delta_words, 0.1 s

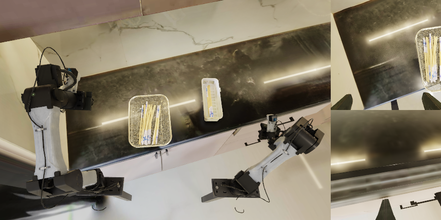R 556 1059 454, -9 51 86, 99 -1 11, 0. L -333 683 393, 3 89 45, 100 -1 -4, 92. Camera 996, 0 89 46, 100 0 0

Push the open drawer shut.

R left 16 down 4 near 3 tipaway 1 ccw 4 tipleft 1 L right 9 down 7 away 2 tipaway 0
